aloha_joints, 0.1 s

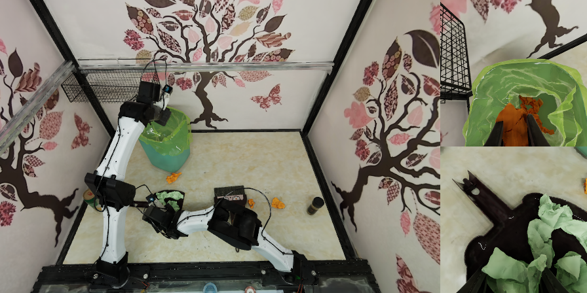R joints 71 132 85 -1 22 22, 238 208 18, 55 47 -69, 65 -76 0, 56. L joints -15 127 148 -63 -11 18, 552 183 324, 75 0 -66, -33 -87 -37, 24. Camera -127 -53 901, 65 -1 -76, -2 -100 0
[-0.265, 2.220, 2.591, -1.097, -0.185, 0.321, 0.26, 1.247, 2.304, 1.488, -0.011, 0.386, 0.392, 0.60]

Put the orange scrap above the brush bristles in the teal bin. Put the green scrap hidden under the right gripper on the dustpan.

[-0.228, 2.370, 2.637, -1.216, -0.201, 0.307, 0.20, 1.258, 2.239, 1.465, -0.057, 0.387, 0.405, 0.61]
